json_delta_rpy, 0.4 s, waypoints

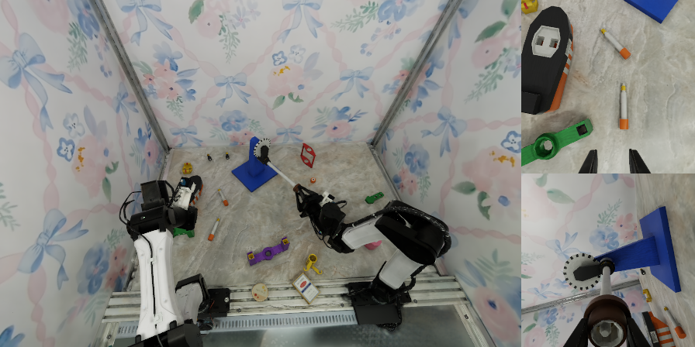R 344 -67 150, 92 38 -8, -17 20 -96, 28. L 228 324 213, 54 -14 -83, -24 -97 1, 24. Camera -123 113 859, 62 -3 -78, -5 -100 1

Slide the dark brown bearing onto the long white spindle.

{"right": {"position": {"x": 4.2, "y": 3.0, "z": 1.3}, "rotation": {"roll": -0.1, "pitch": -0.3, "yaw": 0.0}, "grip": 0.00}, "left": {"position": {"x": -0.2, "y": 0.1, "z": -0.1}, "rotation": {"roll": 0.0, "pitch": 0.1, "yaw": 0.0}}}
